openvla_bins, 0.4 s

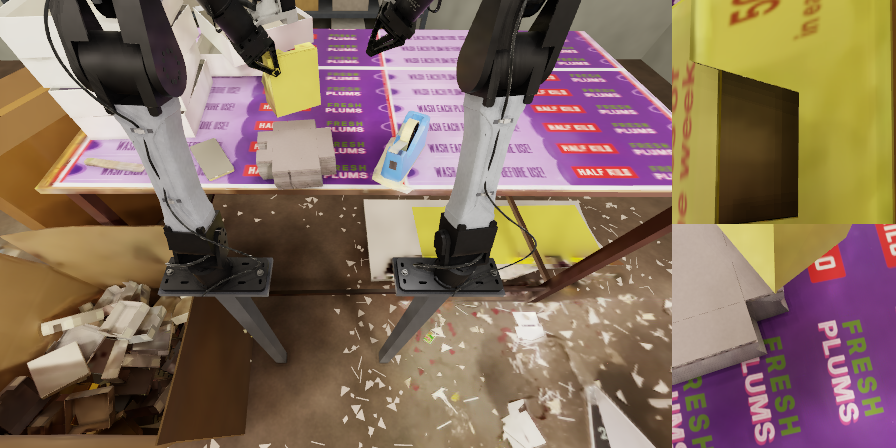R 76 -368 601, -57 33 75, 21 -83 52, 31. L -140 -343 630, 42 28 86, 46 75 -48, 44. Camera 557, 1 -57 -82

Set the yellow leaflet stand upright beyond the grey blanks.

128 128 128 128 128 128 84 129 127 133 164 128 148 107
